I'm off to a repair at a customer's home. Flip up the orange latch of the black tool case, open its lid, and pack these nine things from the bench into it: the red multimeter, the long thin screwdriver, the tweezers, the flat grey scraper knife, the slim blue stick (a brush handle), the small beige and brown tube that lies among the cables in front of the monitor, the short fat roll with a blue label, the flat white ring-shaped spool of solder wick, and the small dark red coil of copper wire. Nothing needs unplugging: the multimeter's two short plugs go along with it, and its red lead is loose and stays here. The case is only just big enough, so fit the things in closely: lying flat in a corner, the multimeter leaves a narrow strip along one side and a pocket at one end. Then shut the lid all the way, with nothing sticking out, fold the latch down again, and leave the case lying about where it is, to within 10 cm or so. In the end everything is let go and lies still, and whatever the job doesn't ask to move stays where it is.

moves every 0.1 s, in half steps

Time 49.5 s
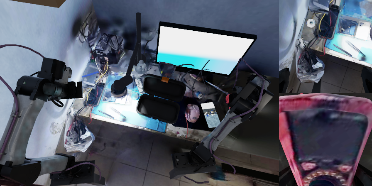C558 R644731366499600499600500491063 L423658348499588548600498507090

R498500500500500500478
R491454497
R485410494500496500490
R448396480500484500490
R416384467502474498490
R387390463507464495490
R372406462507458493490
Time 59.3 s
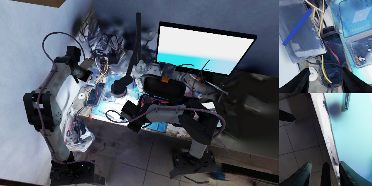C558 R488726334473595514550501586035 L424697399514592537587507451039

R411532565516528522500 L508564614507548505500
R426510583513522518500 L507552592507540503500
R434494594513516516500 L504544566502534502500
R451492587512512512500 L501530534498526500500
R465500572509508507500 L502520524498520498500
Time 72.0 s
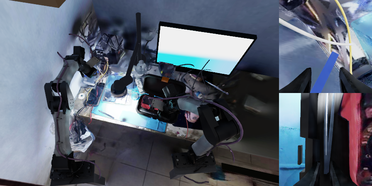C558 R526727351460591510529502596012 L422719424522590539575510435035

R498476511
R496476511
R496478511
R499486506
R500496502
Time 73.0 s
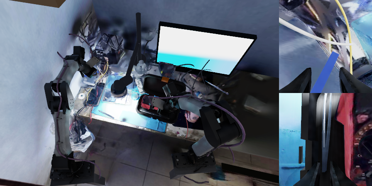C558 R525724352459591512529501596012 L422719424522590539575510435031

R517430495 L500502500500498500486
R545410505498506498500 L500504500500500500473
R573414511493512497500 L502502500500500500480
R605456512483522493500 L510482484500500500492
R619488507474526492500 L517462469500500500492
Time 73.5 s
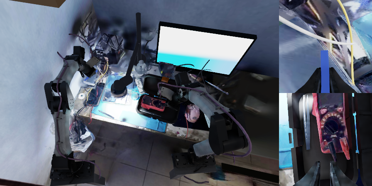C558 R538707359462591519541498591012 L421719424521590539575511435010

R623504511471526495500 L524456448500504500492
R621508519471526497500 L524448433500506500492
R616510528473526498540 L529450429504512499492
R613512533475526498540 L533452430510516498492
R610516539476528500526 L535460413514524498492
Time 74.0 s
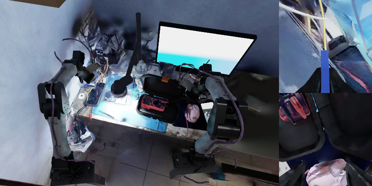C558 R565707369469594516562507578053 L423718408521592532573507432010

R610522545474530500505 L539462401516528497492
R607526550474532502500 L545464390518534497492
R604530552472532502500 L549460391519538495492
R597540549472532504500 L551464389519540495492
R590548546472534504500 L550468385519540493492
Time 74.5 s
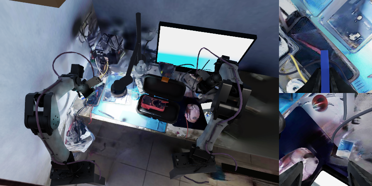C558 R589710384473595513578513561056 L428717381525592530560509420010

R556566521474526504500 L552474380517540493492
R523576502479518505500 L553478378515540494492
R500570488483510505500 L569480384515542494492
R495562493488506504500 L581484386513542492492
R495550493490504504500 L603486397511542492492
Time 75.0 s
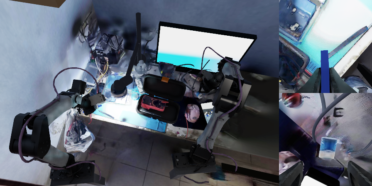C558 R596718387474596510583518552056 L438716356531591527539513409010

R494542491490502504500 L615488407509540493492
R492534489490502504500 L627488423509536491492
R492532487488502504500 L629492435507532491492
R492532485488502504500 L629494447507526493492
R492532485488502504500 L631494455505524495492
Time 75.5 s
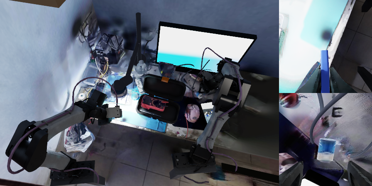C558 R596720388473596509584518552056 L464716341540590519511516402010

R492526487490502504500 L632496475505522495492
R493516491494500503500 L637490496505522495492
R495506497 L640482526507522493492
L638478543507524491492
L632480554507526493492
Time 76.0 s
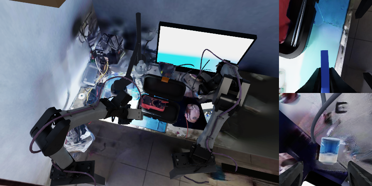C558 R595723386472596506584521550056 L492716343544589514493518402010

L626484553503528495492
L621486546502532498492
L617488536498534498492
L586508517496530499492
L557530499494524499492
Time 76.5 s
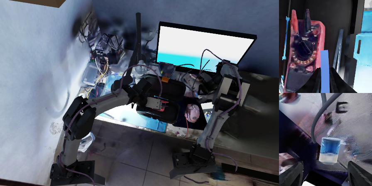C558 R595723386472596506584521550056 L515715358547587512479524405010

L527538481492518501492
L521532480492516499492
L522510482493512497492
L522492484497510494492
L518486483497508494492
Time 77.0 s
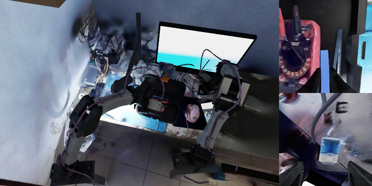C558 R595723386472596506584521550056 L516721358545589508474521406010

L515490481495508495492
L513490482495506495492
L513490482495506495492
L511492482495506495492
L508494489497504496492
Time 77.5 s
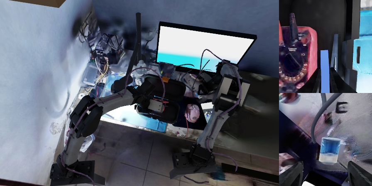C558 R595723386472596506584521550056 L518721356547588505472520406010

L503494495
L500494500
L500496500
L500496502
L500496502
L500496502
L500496502
L500496502
L500496502
L500496500
L500496502
R500514500 L498520500500506500492
R498528498 L498544500500512502492
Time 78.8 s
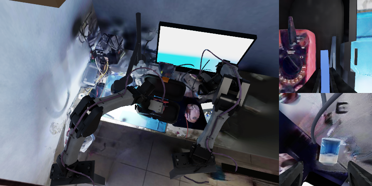C558 R595723386472596506584521550056 L518721355547588504471520407010

R496540499 L498552500500510502492
R496544501 L500562498500508502492
R497542507 L497556496
R499540508 L495546495
R500526510 L495538497
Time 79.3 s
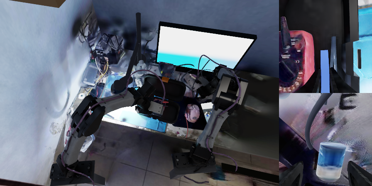C558 R594732385471596505583522551056 L519724356548588504467522408010

R501514508 L493534497496500503514
R501504508 L493536495494500503506
R501500506 L491536495494500503500
L493532493494500503500
L495522495
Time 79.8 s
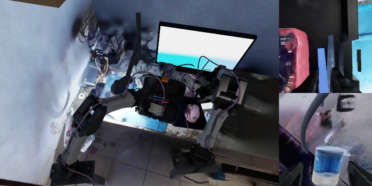C558 R594733386472596506583521551056 L519728355547588502467520408016

L498508500
hold
L498490502
L494482501
L492476501
L490472502
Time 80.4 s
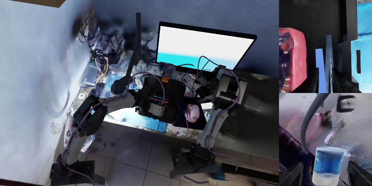C558 R594733386472596506584521551056 L519729354547588502466520408016

L490466502
L490460502
L490452504
L491446506
L493448507
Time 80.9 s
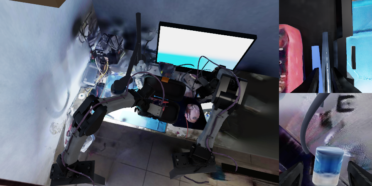C558 R594733386472596506584521551056 L517728354545589500466518408015

L495450507
L497452509
L499454508
L499454508505500495500
L499454508505500495500
L501458508505500495500
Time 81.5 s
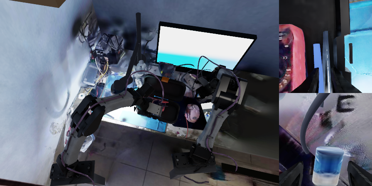C558 R594733386472596506584521551056 L517725354546589501466519408015

L503470508
L503488504
hold
L498506498
L498506500
L498506500
L500506500
L500506500
L500504500
L500504500
L500504500
L500504500
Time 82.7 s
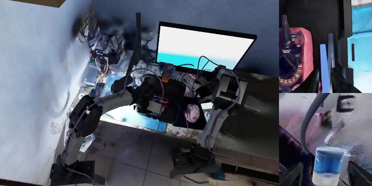C558 R594733386472596506584521551056 L517722355547588502466521408015

R500500500500500500460 L500504500
R500500500500500500460 L500504500
R500500500500500500473 L500504500
R502500500500500500480 L500504500
R502500500500500500480 L500504500
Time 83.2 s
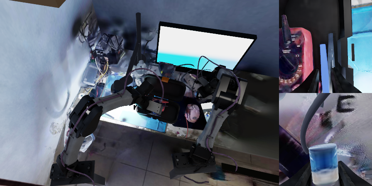C558 R594733386472596506584521551031 L517722355547588502466521408015

R502500500500500500480 L500504500
R508452499 L489470498
R514406500 L479434497
R501372480500492498490 L450418480499500504500
R483354458502482498490 L426404467501502504500
R448376415500470498490 L402426445499506508500
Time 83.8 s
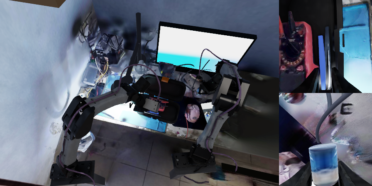C558 R593719384472596505582521554031 L510712353546589502466520408015

R424404393500458498490 L383464427496508513500
R405438375498450498490 L376496421493508517500
R401454374496446499490 L374506419493508519500
R405462384500446498490 L374502433495508517500
R406464391502448498490 L372498443497510517500
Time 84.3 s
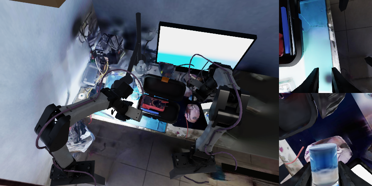C558 R573708363470595496562522575031 L486709339538592497462513408015

R395484403502446498490 L365506469499510518517
R387500417502446498490 L362514486497512521517
R386528435501450496490 L364524513495512521510
R391542454504454497490 L368530533496514523500
R428552481506472497490 L373532544496516523500
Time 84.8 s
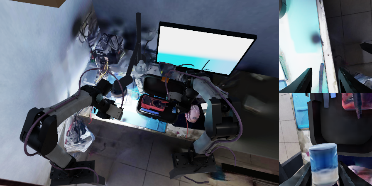C558 R549711347474595483529525592031 L461711343531595496461509409032

R461556498508486499490 L378538550492516524500
R487550508508498499490 L395546555493516521500
R493542509506500499490 L410554555493516519500
R495524509506500499490 L443562539495516517500
R497510509 L470564527494514513500
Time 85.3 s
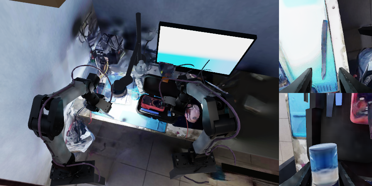C558 R545719348474595484525522594031 L443722356522597492456502410032

R500506502 L488550516497512509500
R502504500 L494538515499508506500
R501504496 L494520511501504506500
R501504496 L493510507501502506500
R503502495 L492506501499502506500
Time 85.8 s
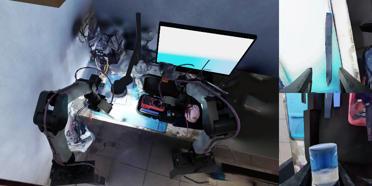C558 R545719348474595485526522594031 L443727358521598492453502412032

L491506497497502507500
L493506495497502507500
L493506493495502507500
L493506493495502505500
L495504493
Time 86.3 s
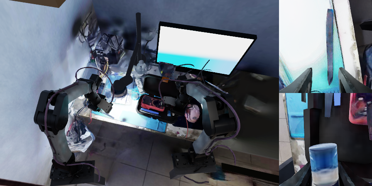C558 R545720348475596485526522594031 L443727359519598492453501412032

L496502490
L499500492
L499500494
hold
hold
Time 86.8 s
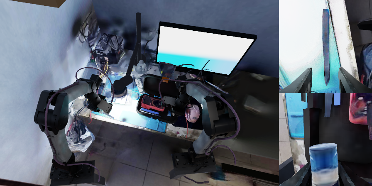C558 R545720348475596485526521594031 L442728358518598490452500412032

hold
hold
R502520500500508500490 L502514500
R504542501500516500490 L504528499
R503554504502518500490 L504540497
R502554512504518499490 L504548497
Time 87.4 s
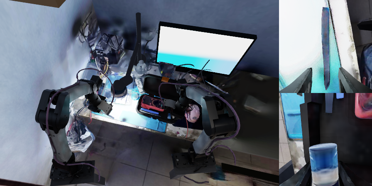C558 R546725345475596485531523592031 L442731358518598489452499412032

R501546520504514501490 L504536497
R501538520504510501490 L505522503
R501526516502506502490 L505510503
R500518510 L504508501
R499510508502502502514 L504508499
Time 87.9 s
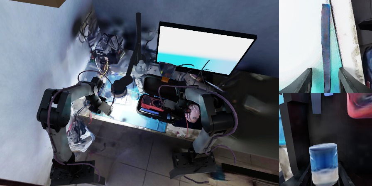C558 R546730347474596488535521592031 L442734358518598490452499412032

R501508506500502500507 L502508498
R501508504500502500505 L502506498
R500508500 L502504498
R500506500 L502504498
R500506500 L502504498
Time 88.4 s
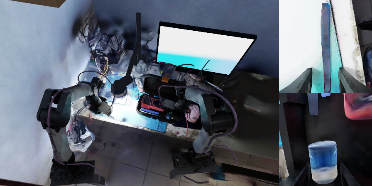C558 R546730348474596489535520591038 L442734358518598490452500412032

L502504498
R502494500 L502504498
R504484499 L502504498
R504478499 L502504498
R502472500 L502504498
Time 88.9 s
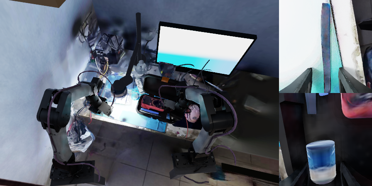C558 R546730348474596488536521591038 L442734358518598490452500412032

R502466500 L502504498
R502462502 L502504498
R503460504 L502504498
R503460506 L502504498
R501466506 L502504498
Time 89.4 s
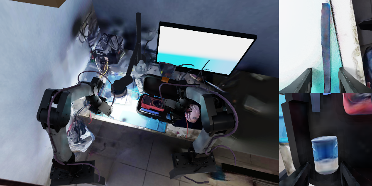C558 R547728347474596487537523590038 L442734358518598490452500412032

R501472506 L502504498
R499476508 L502504498
R499478508 L502504498
R500478510506496501500 L502504498
R500478510506496501500 L502504498
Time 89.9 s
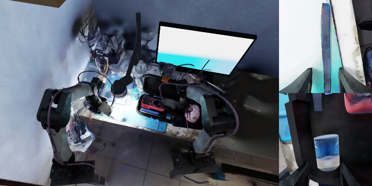C558 R547726347474596486537523590038 L442734358518598490452500412032

R500480510506496501500 L502504498
R499488506 L502504498
R500496500 L502504498
L502504498
L502504498
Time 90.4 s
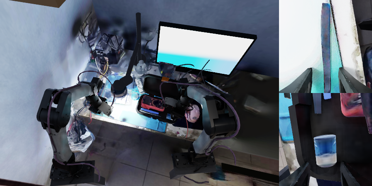C558 R547724348474596488535521591038 L442734358518598490452500412032

L502504498
L502504498
L502504498500500500468
L502504498500500500468
L502504500500500500488
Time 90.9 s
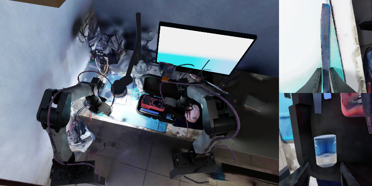C558 R547724348474596488535521591038 L442734358518598490452500412009

L500504498500500500492
L500504498500500500492
L500504498500500500492
R516464499500506500523 L501462484500498500492
R532430497502512500523 L503422469502496498492
R570414509506536497512 L537404452509486491492
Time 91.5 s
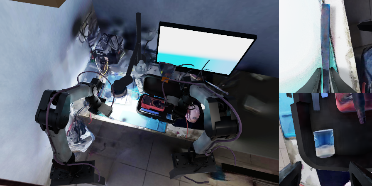C558 R550718349473596492540519590060 L443731355518598491453500412009

R598420517507554495500 L570396446520474483492
R619444522501570494500 L605416445525466478492
R621458525497578492500 L624438452528460473492
R607474550493582491500 L632454477532466483492
R594486570489584492500 L635458497536472494492
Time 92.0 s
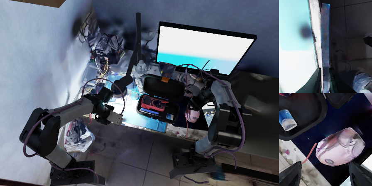C558 R574706357478597509577512563060 L463721340525597505462515409009

R570514598476582492500 L636460525533480507492
R554536611467584493500 L634462541529484514492
R539548617463582494500 L632466564513484508492
R530550613460580492500 L622472566500486502492
R519546596462572492500 L604476558490486500492
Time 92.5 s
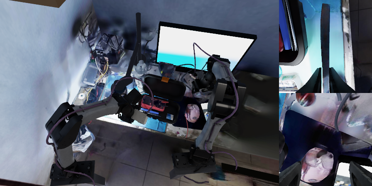C558 R585712383485599501597514519060 L492719346520597514463521409009

R513544583463568494500 L598478545484490499492
R497542559464562492500 L594480532479494497492
R483542547464558492500 L592482520477498496492
R444544527470552487500 L571494513479498495492
R411548516473548482500 L552506510483498497492
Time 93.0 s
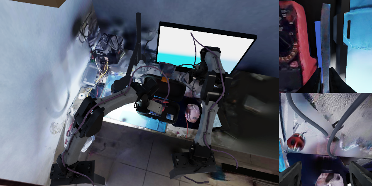C558 R582718398490599491598509484060 L511720356522597507466514407009

R409550500477536483500 L531508503488498500492
R423550502484528488500 L525504504492498499492
R458546501489522492500 L518490501495498497492
R482542501493518493500 L514480500497498494492
R494536503495514493500 L512476500499498494492
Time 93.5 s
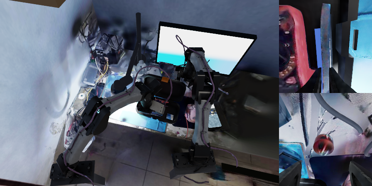C558 R568722399493599486596503473060 L513724356520598502467509406009

R496532503495508495500 L512476502
R498532500495506495500 L512476502
R498530500495504497500 L512476502
R498530500495502497500 L511478502
R498530500495502497500 L506484501
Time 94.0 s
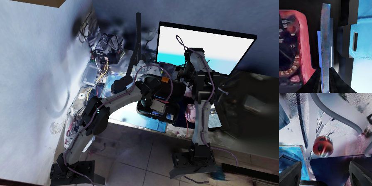C558 R568723399493599485595502470060 L514722356521598502467509406009

R498526500 L504490499
R498516500 L502494500
R500506500 L502494502
L500496502
L500496502
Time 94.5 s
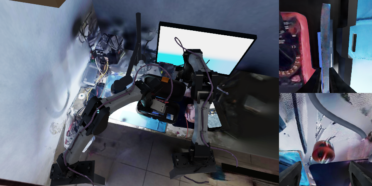C558 R568726399494599484595500469060 L515722356522598502467509406009

hold
hold
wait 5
R500496500
hold
R498504498 L498520502
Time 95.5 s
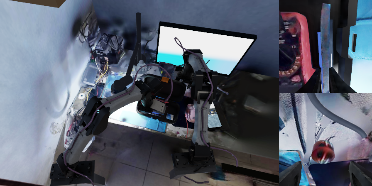C558 R568726399495598484595500469060 L515722356522598502467509406009

R498514498 L496544503
R495520497 L496552503
R494522501 L498548502
R492522503 L503530506
R491518507506500499500 L501524504
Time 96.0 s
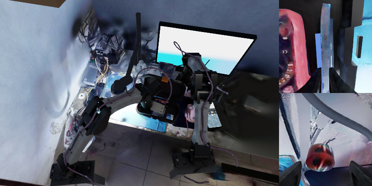C558 R568732396495598481595499470060 L515726356523597503468511406009

R491516509506500499500 L498522500
R491518509506500499500 L496522499
R495512509506500499500 L494522499496500503514
R497506507 L494522499496500503506
R497498509 L493522497
